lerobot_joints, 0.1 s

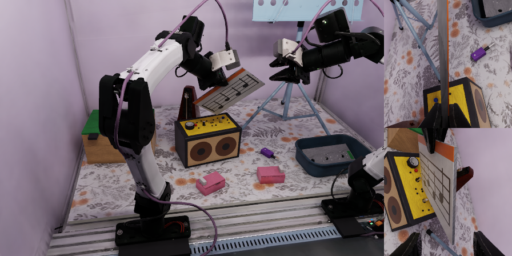R joints 55 59 80 -49 9 -46, 198 -67 384, 62 62 -47, 71 -20 67, 35. L joints -31 73 83 -52 27 57, 254 62 336, 33 -74 -59, -89 -3 -46, 4. Camera -568 289 688, 84 -13 -52, -15 -99 1
{"right_j1.pos": 55.5, "right_j2.pos": 58.9, "right_j3.pos": 79.8, "right_j4.pos": -48.8, "right_j5.pos": 8.6, "right_j6.pos": -45.7, "right_grip.pos": 37, "left_j1.pos": -31.1, "left_j2.pos": 73.3, "left_j3.pos": 83.5, "left_j4.pos": -51.7, "left_j5.pos": 27.2, "left_j6.pos": 57.0, "left_grip.pos": 4}

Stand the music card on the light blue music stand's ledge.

{"right_j1.pos": 41.9, "right_j2.pos": 71.3, "right_j3.pos": 92.5, "right_j4.pos": -59.3, "right_j5.pos": -13.0, "right_j6.pos": -53.3, "right_grip.pos": 36, "left_j1.pos": -31.1, "left_j2.pos": 73.3, "left_j3.pos": 83.5, "left_j4.pos": -51.7, "left_j5.pos": 27.2, "left_j6.pos": 57.0, "left_grip.pos": 0}
